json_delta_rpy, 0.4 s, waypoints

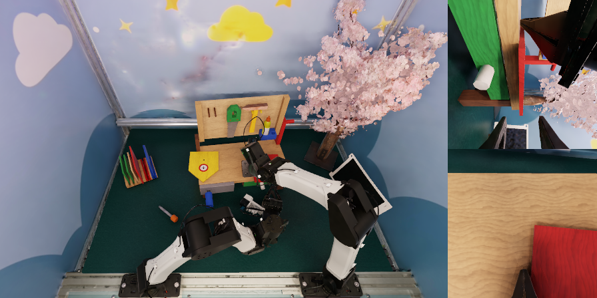R 410 -55 139, 65 9 -75, 12 -99 -1, 0. L 295 -130 130, 98 -21 0, 0 1 100, 36. Camera -124 68 897, 63 -1 -77, -1 -100 1

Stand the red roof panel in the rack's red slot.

{"right": {"position": {"x": -7.4, "y": -7.2, "z": 39.7}, "rotation": {"roll": -0.9, "pitch": 0.3, "yaw": -0.3}}, "left": {"position": {"x": 0.0, "y": 0.0, "z": 0.1}, "rotation": {"roll": 0.1, "pitch": 0.1, "yaw": 0.0}}}
